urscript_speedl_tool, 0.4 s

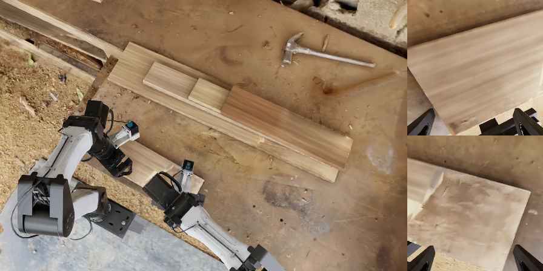R -74 1103 173, -6 94 32, 96 15 -24, 95. L -258 1110 278, 24 96 -12, 68 -25 -69, 95. Camera 1144, 0 95 31, 100 0 0

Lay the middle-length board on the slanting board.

speedl(in_tool([-0.004, -0.010, 0.028, 0.00, 0.00, 0.00]), a=5) # right
rq_move(0) # right
speedl(in_tool([0.000, 0.007, 0.029, 0.00, 0.00, 0.00]), a=5) # left
rq_move(0) # left
